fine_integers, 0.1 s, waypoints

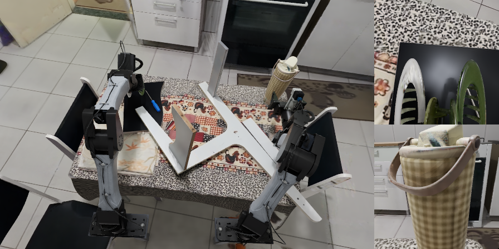R 531 -423 153, 100 -4 4, -4 -100 -1, 92. L 583 252 111, 57 10 -81, 24 -97 5, 24. Camera -86 -3 891, 52 0 -86, 4 -100 2
53112,-42332,15289,21596,-531,22573,9220,58300,25222,11126,-29417,-3760,-9485,2434

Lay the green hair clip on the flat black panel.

53081,-42314,15230,21564,-583,22661,9220,58771,25632,7449,-29021,-4257,-8810,1866
